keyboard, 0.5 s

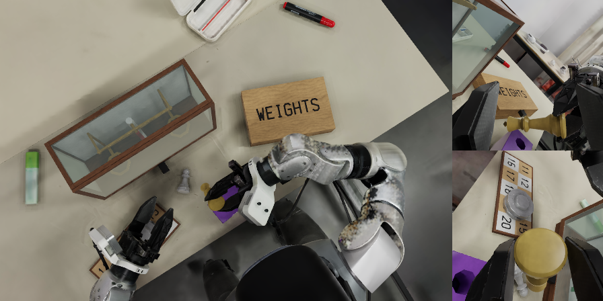R -17 780 49, -78 48 -41, -63 -58 51, 30. L -113 746 34, 49 -8 87, 62 -66 -41, 49. Camera 952, 0 98 18, 100 0 0

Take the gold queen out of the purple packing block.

R> a9 r4 w3 i17 q6 j9 x6 L> x1
